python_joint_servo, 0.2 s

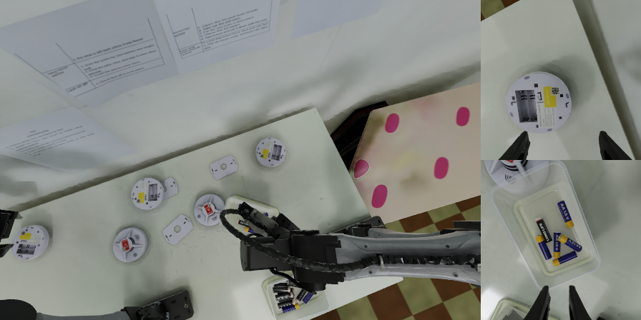R joints 73 81 59 -57 13 41, 118 -58 123, 26 11 -96, 50 -86 4, 21. L joints 38 121 103 -59 -6 -27, 352 606 104, 11 21 -97, 91 -42 1, 71. Camera 155 -6 746, 26 -8 -96, -34 -94 -1
right.servo_j([1.267, 1.415, 1.034, -0.992, 0.220, 0.710])
right.gripper.move(0.021)
left.servo_j([0.663, 2.109, 1.792, -1.034, -0.102, -0.466])
left.gripper.move(0.071)

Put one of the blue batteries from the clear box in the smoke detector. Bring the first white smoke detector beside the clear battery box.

right.servo_j([1.274, 1.421, 1.035, -0.994, 0.244, 0.721])
left.servo_j([0.673, 2.126, 1.819, -1.070, -0.115, -0.473])
left.gripper.move(0.070)
